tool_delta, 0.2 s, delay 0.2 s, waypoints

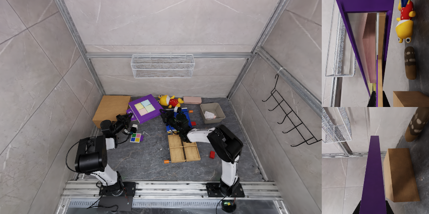R 0 697 547, -67 4 74, 1 100 -5, 23. L -202 703 526, 60 2 80, 0 100 -3, 3. Camera 892, 0 76 65, 100 0 0

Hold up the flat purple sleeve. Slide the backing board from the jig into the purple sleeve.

R473494505502499499477 L502497503501498501497
